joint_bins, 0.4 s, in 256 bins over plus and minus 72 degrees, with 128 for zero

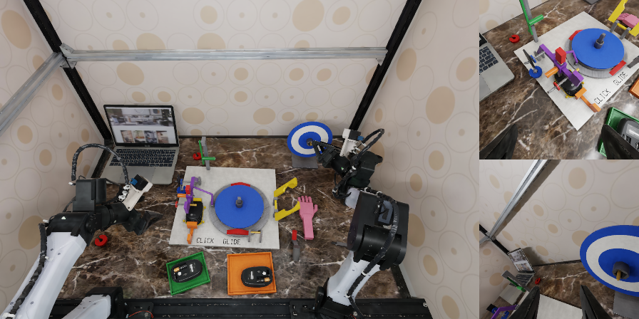R joints -18 102 53 49 -50 35, 478 -336 232, 86 51 -1, 41 -70 -59, 43. L joints 1 55 46 -43 31 33, 257 221 190, 54 -51 -67, -69 -73 0, 90. Camera -135 -54 879, 65 0 -76, -1 -100 0

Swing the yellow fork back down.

124 130 162 52 112 48 116 128 128 128 128 128 128 246
